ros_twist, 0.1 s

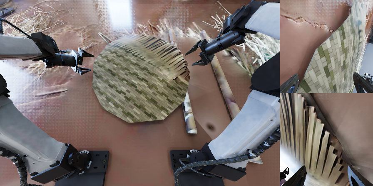R 487 -297 108, 29 42 -86, -55 -67 -50, 71. L 497 305 68, 53 -54 -66, 45 -48 75, 93. Camera 103 -1 451, 44 0 -90, 0 -100 0

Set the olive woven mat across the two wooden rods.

right_twist: {linear: {x: -0.149, y: 0.022, z: -0.003}, angular: {x: -0.24, y: 0.04, z: 0.24}}
right_gripper: {position: 0.070}
left_twist: {linear: {x: 0.013, y: 0.003, z: 0.000}, angular: {x: -0.01, y: 0.02, z: -0.08}}
left_gripper: {position: 0.093}
